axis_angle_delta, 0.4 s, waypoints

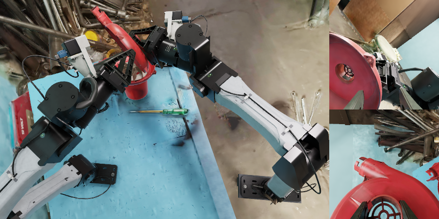R 369 140 328, 42 89 -18, -6 -17 -98, 41. L 288 144 391, 88 -46 -10, -24 -61 75, 45. Camera 46 12 881, 24 6 -97, 8 -100 -4

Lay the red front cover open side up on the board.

right position: -0.1 -0.1 0.1; rotation: -0.73 -0.25 0.64 0.6; gripper: 0.0
left position: 1.1 -1.1 -0.8; rotation: -0.61 0.47 -0.63 2.8; gripper: 4.4
